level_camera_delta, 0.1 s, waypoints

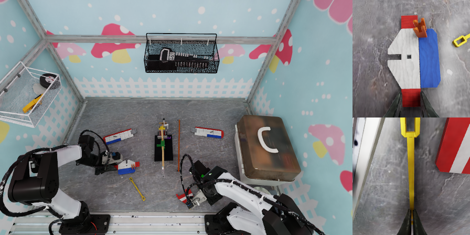R 155 861 232, 8 100 5, -52 0 85, 4. L -308 869 370, 57 82 10, 17 1 -99, 25. Camera 883, 1 78 63, 100 -1 0

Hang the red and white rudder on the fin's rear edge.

R504505498500499501496 L500500500500502501488
